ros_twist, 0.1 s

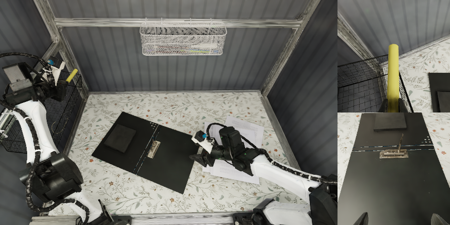R 259 -63 142, 37 75 -55, 89 -45 0, 68. L 448 463 370, 87 -13 -48, -28 -92 -27, 13. Camera -120 61 880, 63 -2 -78, -2 -100 0

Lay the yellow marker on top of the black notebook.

right_twist: {linear: {x: 0.000, y: 0.000, z: 0.000}, angular: {x: 0.00, y: 0.00, z: 0.00}}
right_gripper: {position: 0.068}
left_twist: {linear: {x: 0.000, y: 0.000, z: 0.000}, angular: {x: 0.00, y: 0.00, z: 0.00}}
left_gripper: {position: 0.000}
